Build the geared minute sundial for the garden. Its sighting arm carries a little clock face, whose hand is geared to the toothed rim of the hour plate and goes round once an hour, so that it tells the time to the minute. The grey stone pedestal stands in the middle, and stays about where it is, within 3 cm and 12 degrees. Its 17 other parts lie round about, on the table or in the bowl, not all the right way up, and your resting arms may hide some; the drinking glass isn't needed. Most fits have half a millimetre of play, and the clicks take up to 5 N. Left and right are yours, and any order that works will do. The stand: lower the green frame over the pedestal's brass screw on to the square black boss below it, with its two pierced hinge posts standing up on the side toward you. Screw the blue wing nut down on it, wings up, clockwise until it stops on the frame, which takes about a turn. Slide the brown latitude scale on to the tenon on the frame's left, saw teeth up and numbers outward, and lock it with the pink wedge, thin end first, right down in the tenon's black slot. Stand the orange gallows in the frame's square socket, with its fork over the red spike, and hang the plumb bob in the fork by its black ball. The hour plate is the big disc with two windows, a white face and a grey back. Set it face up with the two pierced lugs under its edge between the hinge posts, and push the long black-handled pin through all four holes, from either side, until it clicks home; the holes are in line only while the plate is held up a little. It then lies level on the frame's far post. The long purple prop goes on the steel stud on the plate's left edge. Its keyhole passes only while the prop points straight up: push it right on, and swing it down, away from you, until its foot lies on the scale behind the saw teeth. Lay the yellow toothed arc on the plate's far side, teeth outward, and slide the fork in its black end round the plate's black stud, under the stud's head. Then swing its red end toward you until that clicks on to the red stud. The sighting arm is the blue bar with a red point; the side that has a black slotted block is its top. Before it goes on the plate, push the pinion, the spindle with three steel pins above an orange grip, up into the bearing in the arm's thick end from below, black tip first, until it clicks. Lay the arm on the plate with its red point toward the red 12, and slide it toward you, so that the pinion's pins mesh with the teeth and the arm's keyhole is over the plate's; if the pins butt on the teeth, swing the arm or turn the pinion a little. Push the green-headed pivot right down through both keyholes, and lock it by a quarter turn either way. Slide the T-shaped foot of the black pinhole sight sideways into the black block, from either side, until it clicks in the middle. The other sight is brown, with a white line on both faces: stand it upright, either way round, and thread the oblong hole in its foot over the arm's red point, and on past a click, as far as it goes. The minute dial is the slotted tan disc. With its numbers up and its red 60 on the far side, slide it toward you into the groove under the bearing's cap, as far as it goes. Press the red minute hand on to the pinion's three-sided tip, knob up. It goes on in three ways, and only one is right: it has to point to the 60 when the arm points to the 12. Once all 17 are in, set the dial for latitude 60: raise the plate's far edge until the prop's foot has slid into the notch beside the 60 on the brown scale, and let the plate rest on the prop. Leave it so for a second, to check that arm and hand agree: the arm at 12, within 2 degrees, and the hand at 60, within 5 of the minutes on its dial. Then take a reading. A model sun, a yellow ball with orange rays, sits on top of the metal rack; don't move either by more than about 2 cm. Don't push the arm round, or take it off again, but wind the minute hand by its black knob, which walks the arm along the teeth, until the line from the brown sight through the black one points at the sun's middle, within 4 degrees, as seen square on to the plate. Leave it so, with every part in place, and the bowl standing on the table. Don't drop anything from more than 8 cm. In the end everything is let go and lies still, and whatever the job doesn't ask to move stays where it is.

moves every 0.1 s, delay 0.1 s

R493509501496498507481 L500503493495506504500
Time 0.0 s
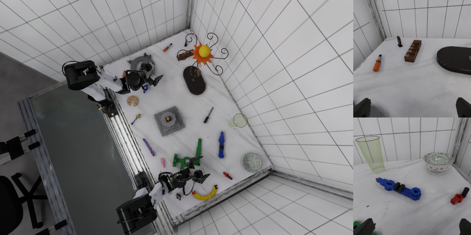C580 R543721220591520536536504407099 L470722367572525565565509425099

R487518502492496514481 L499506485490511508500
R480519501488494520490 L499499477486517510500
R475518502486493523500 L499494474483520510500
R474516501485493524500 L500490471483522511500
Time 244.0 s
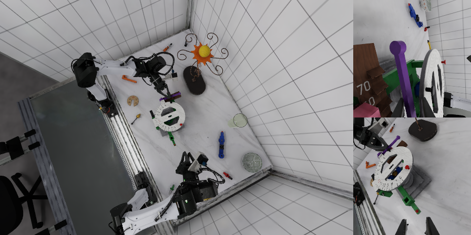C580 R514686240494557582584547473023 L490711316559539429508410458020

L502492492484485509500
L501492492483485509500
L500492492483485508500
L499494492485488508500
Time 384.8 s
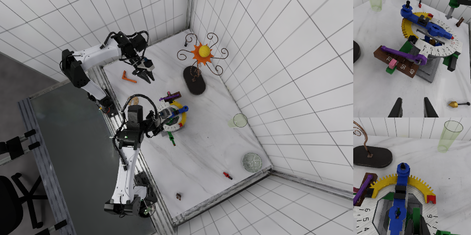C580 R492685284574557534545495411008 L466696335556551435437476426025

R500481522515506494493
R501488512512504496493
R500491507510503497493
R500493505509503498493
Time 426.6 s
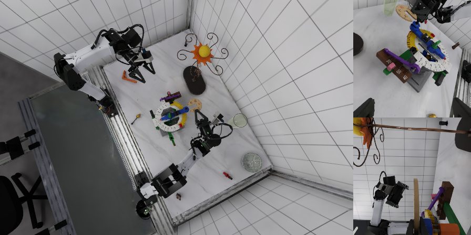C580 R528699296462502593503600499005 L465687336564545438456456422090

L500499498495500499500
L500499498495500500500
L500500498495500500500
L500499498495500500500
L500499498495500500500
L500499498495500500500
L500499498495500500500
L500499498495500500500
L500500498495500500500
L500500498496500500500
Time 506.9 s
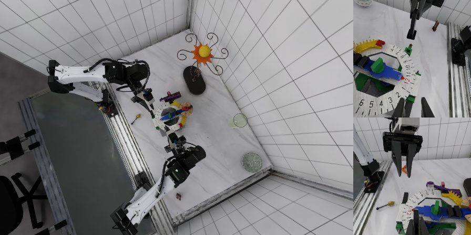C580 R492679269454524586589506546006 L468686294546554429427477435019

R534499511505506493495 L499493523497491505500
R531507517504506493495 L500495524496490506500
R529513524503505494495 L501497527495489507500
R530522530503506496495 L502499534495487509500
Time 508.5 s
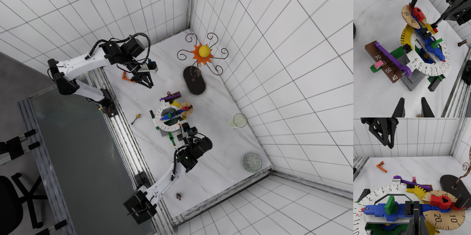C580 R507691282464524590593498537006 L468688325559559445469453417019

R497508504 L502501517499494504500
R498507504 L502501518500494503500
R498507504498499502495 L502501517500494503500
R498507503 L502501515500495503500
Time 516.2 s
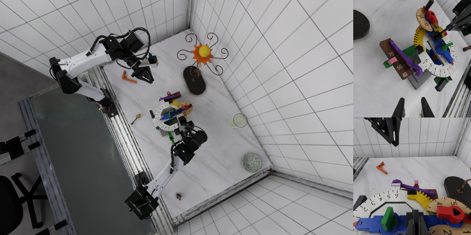C580 R503694289463525590592500538006 L468689331561561449477452415019

R502490501503500497495
R502490501503500497495
R502490501503499497495
R502490501503500497495
R502490501503500497495
R501490501504500497495
R501490501504500497495
R501490501504499497495
R502490501504499497495
R502490501504499497495
R501493501503500498495
R501496501502500499495
R500499500501500500495
R500500500
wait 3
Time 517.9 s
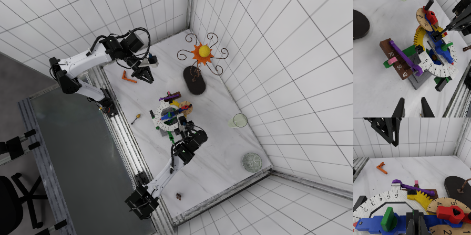C580 R503694290463525589592500538006 L468689331561561449477452415019

hold
R500500500500500500514
R500500500501500499510
R500500500500500500507
R500503498
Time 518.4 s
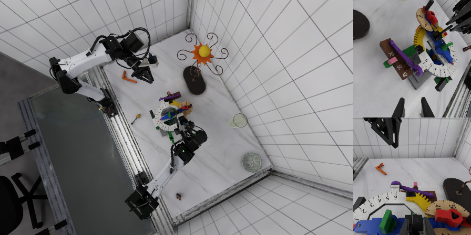C580 R503692290463523590592497538015 L468689331561561449477452415019

R499505497497500502500
R499505497497500502500
R499505497497500502500
R504502483497501503500
R509498470496501503500
R507498470496501503500
R507500472492508505500
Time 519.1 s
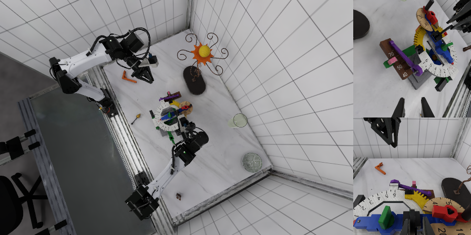C580 R506693286465524590593498537015 L468689331561561449477452415019

R504503478489513506500
R499506484486519508540
R498509488483524509540
R496511491482526510524
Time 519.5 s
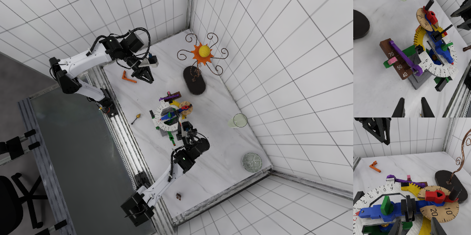C580 R507691282477530593597502524055 L468689331561561449477452415019

R496511492481527510500
R500509492481530510500
R503506491481531510500
R503508490481532510500
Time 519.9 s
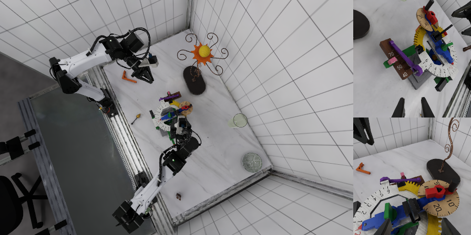C580 R504690284495541591600509501058 L468689331561561449477452415019

R504508488482532509500
R505506487482531508500
R505504486483531507500
R505506486482530507500
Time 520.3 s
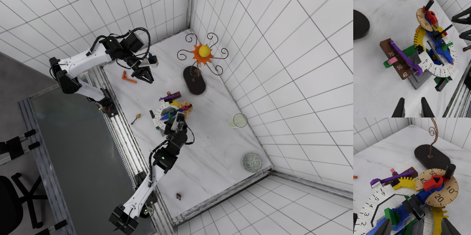C580 R502691285514554583596514475058 L468689331561561449477452415019

R504512486481530507500
R503513485480529507500
R503517484479529507500
R502518482478529507500
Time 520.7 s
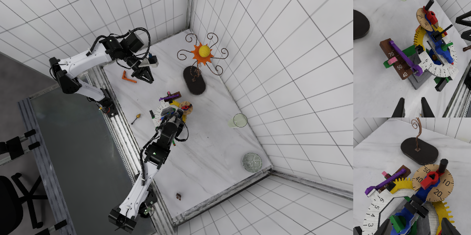C580 R500690286528564571587515452058 L468689331561561449477452415019

R502517480479529506500
R501515479479529506500
R501514477478529505500
R500513477478529505500
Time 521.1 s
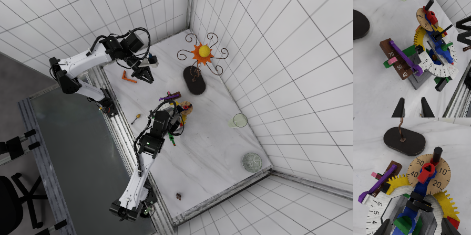C580 R498691288538575554572513432058 L468689331561561449477452415019

R500514475477528505500
R500513476478527504500
R500512478478527504500
R505517484482523503500
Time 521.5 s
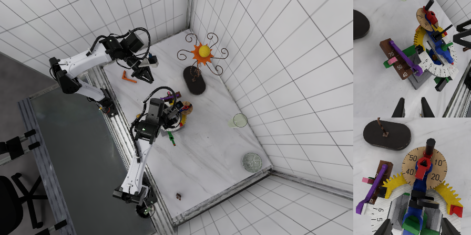C580 R497691290543583536554508416058 L468689331561561449477452415019

R509521487485519501500
R511522484486514500500
R512519485489509499500
R513515485491506499500
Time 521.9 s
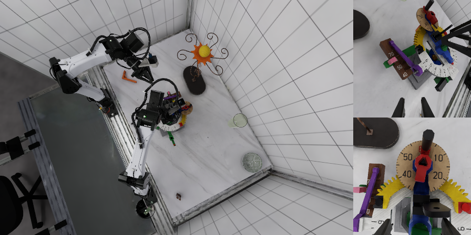C580 R497697293544586525543504410058 L468689331561561449477452415019

R513513485492504498500
R512515486493503498500
R512517487492502498500
R512517488492502498500
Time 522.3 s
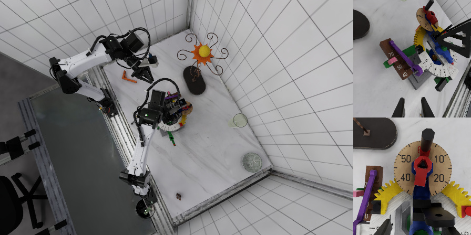C580 R498699293544586524542504409058 L468689331561561449477452415019

R512513490494501498500
R513515491494501498500
R513513490494501498500
R513509490495501498500
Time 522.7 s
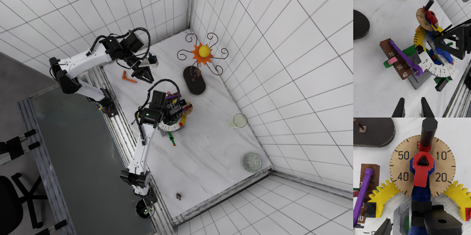C580 R498702293544587523542503409058 L468689331561561449477452415019

R513507490495501497500
R513506490495501497500
R513504490495502497500
R514504490495502497500
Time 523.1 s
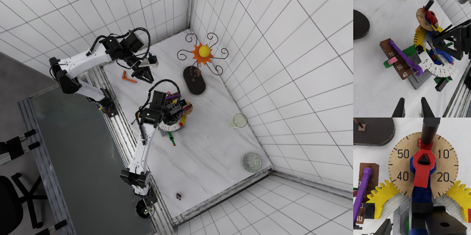C580 R498703293543587523542503409058 L468689331561561449477452415019

R513504490495502497500
R514504490495502497500
R514504490495502496500
R513504490495501497500
R514504490495502497500
R514504490495502496500
R514504490495502496500
R513504490495502496500
R514504490495502496500
R514504490495502496500
R513504490495502496500
R513504490495502496500
R514504490495502496500
R513504490495502496500
R513504490495502496500
R514504490495502496500
R513504490495502496500
R514504490495502496500
R513504490495502496500
R513504490495502496500
R514504490495502496500
R514504490495502496500
R514504490495502496500
R514504490495502496500
R513504490495501496500
R513504490495501496500
R513503491495502497500
R512502491496502497500
R512502491496502497500
R512502491496502497500
R512502491496502497500
R512502491496502497500
R509501493497502497500
R507501495498501498500
R505501497
R502500498499501499500
R500500500500500500500
R501500500500500500514
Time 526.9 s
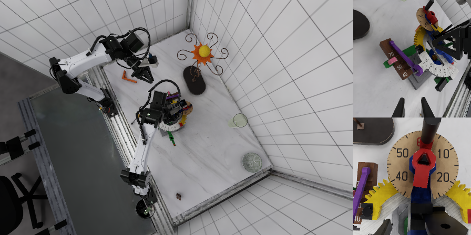C580 R498703293543587523542503410058 L468689331561561449477452415019

R501500500500500500514
R501500499500501500507
R498501497
R494502497
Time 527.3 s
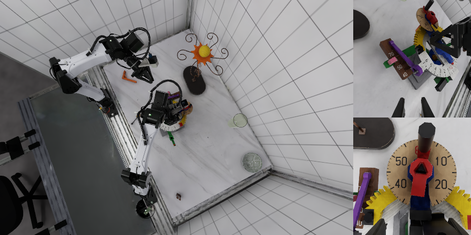C580 R501702294544586525541505409072 L468689331561561449477452415019

R493503496497499501500
R493503496497499501500
R492503496497499501500
R492503495497499501500
R492503495496499501500
R492504495496499501500
R492504495496499501500
R491504495496498502500
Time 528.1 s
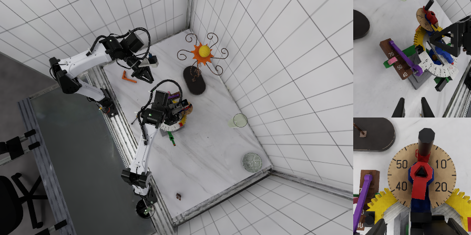C580 R501702294545586525541505409072 L468689331561561449477452415019

R491504495496498502500
R491504495496498502500
R491504495496498502500
R491504495496498502500
R492504495496499502500
R494503495497499502500
R494502498
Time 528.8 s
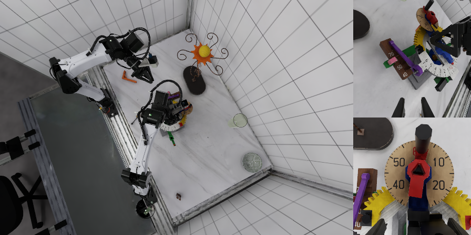C580 R501703293544587523541503409072 L468689331561561449477452415019

R495501499
R495501499
R495501500
R495501500
R495501500
R495501500
R495501500
R495501500
R496500500
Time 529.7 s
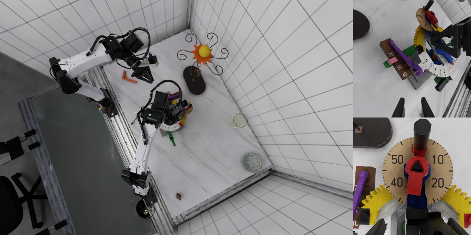C580 R500703293544587522541503409072 L468689331561561449477452415019

R498500500
hold
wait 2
R492488496
R485477492500501501500
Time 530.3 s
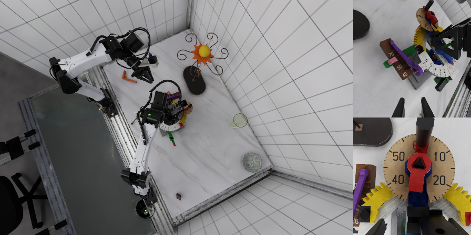C580 R499703292543588522542502409072 L468689331561561449477452415019

R481464491502501500500
R481457490503502500500
R489468494504502499500
R498479499505502498500
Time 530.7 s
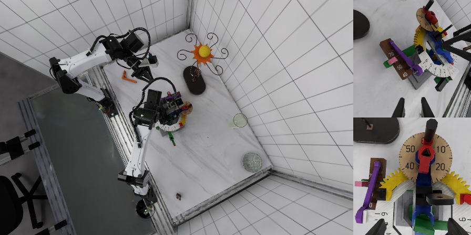C580 R493692293542587526544506410072 L468689331561561449477452415019

R513501499503502497487
R522509499502503496487
R527512499502502495493
R525499501505502495500
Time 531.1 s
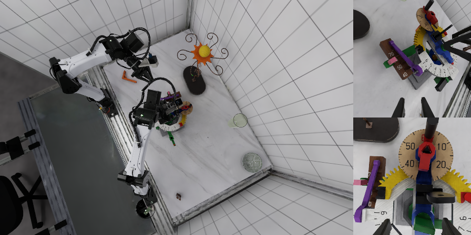C580 R495698292542588523543502410059 L468689331561561449477452415019

R518496501505501495500
R512494501504501496500
R510496499502501497500
R509496498502501497500
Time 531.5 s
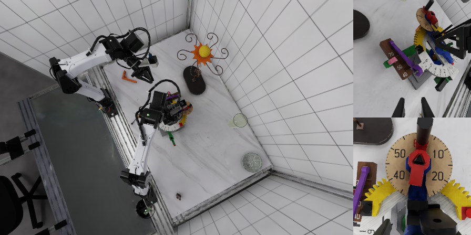C580 R499701292543588522543502410059 L468689331561561449477452415019

R509498498501501497500
R509501497501501497500
R509501497501502498500
R509502497
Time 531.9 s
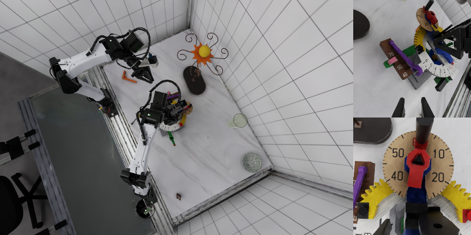C580 R499704292543588521543500410059 L468689331561561449477452415019

R509499498501502498500
R508497498501501498500
R507496499502501498500
R507495499502501498500
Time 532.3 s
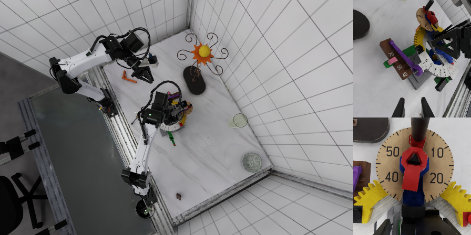C580 R500705291543588520543500410059 L468689331561561449477452415019

R507496499502501498500
R507495499502501498500
R506495499502501498500
R506495499502501498500
R506495499502501498500
R506495499502501498500
R506495499502501498500
R505495499
R504494499
R502493499
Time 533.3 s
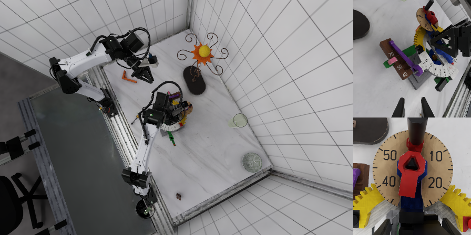C580 R501705291543588520542500409059 L468689331561561449477452415019

R502493499
R502493498
R501493498
R501493498
R501493498
R501493498
R501493498
R501492499
R501492499
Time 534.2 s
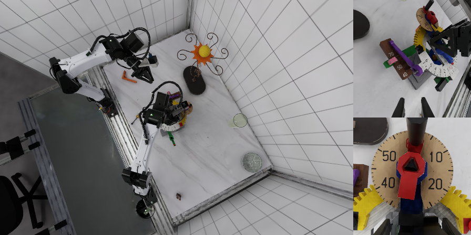C580 R501706291544588520542500409059 L468689331561561449477452415019

R501493499
R501494499
R501494499
R502485497502501498488
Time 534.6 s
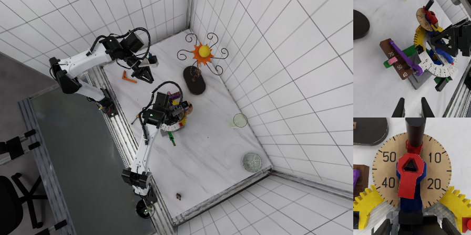C580 R501705291544587521542500409056 L468689331561561449477452415019

R503477495503502496488
R502478496503502497489
R501482497502502498494
R498492500501501499492
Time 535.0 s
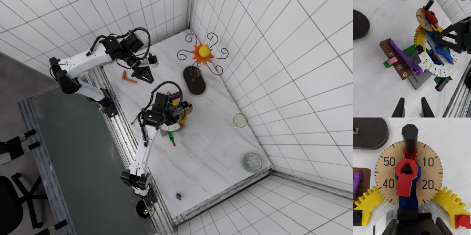C580 R502701291546586522541501409043 L468689331561561449477452415019

R495499502500501500495
R495502502
R494502503499501501494
R492502505499501501494
